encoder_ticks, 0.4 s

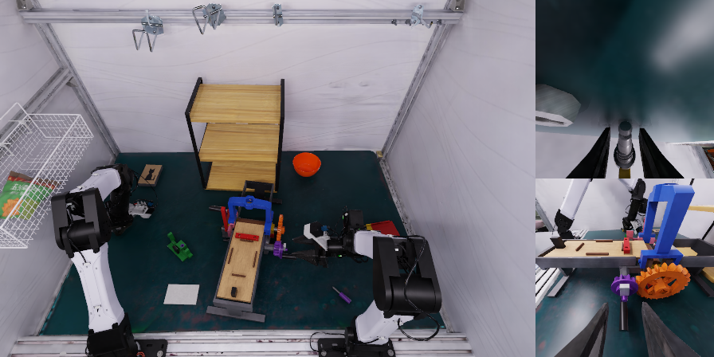R joints -3 93 38 -20 -73 -73, 263 -158 92, 13 95 -28, 99 -15 -2, 44. L joints 12 132 103 -70 -23 67, 378 456 17, -23 35 -91, -84 -55 1, 38. Camera -139 -67 873, 66 0 -75, -1 -100 0
2010,3102,2475,1824,1215,1216,44,2185,3555,3221,1246,1787,2810,38

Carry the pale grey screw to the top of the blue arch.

2010,3102,2475,1824,1215,1216,46,2187,3555,3220,1249,1784,2812,33
